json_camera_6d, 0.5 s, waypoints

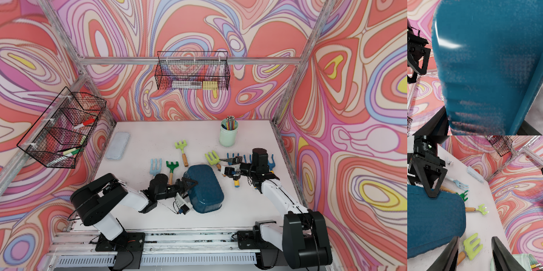R 82 137 805, -88 -10 47, 11 -99 -2, 44. L -51 254 847, 89 -2 46, -31 71 63, 67. Camera 899, 0 -64 -77
{"right": {"position": [0.082, 0.137, 0.805], "rotation": [-0.466, -0.035, -0.884, 0.107, -0.994, -0.017], "gripper": 0.044}, "left": {"position": [-0.051, 0.254, 0.847], "rotation": [0.340, 0.704, -0.623, -0.314, 0.710, 0.631], "gripper": 0.067}}

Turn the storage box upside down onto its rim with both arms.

{"right": {"position": [0.082, 0.130, 0.825], "rotation": [-0.592, -0.418, -0.689, 0.235, -0.907, 0.348], "gripper": 0.043}, "left": {"position": [-0.052, 0.253, 0.856], "rotation": [0.368, 0.714, -0.595, -0.294, 0.697, 0.654], "gripper": 0.055}}
